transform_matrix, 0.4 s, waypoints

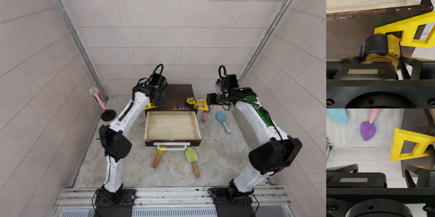R 460 -266 272, 60 -2 -80, 3 100 1, 85. L 489 91 266, 62 -7 -78, 11 99 0, 68. Camera -51 60 811, 64 -1 -77, -1 -100 0
right matrix: -0.796 0.035 0.605 0.460 0.032 0.999 -0.016 -0.266 -0.605 0.006 -0.796 0.272; gripper: 0.085
left matrix: -0.778 0.113 0.617 0.489 0.089 0.994 -0.071 0.091 -0.621 0.000 -0.783 0.266; gripper: 0.068

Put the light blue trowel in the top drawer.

right matrix: -0.888 -0.046 0.458 0.443 -0.053 0.999 -0.002 -0.356 -0.457 -0.026 -0.889 0.236; gripper: 0.086
left matrix: -0.777 0.110 0.620 0.488 0.087 0.994 -0.068 0.092 -0.624 0.001 -0.782 0.268; gripper: 0.028
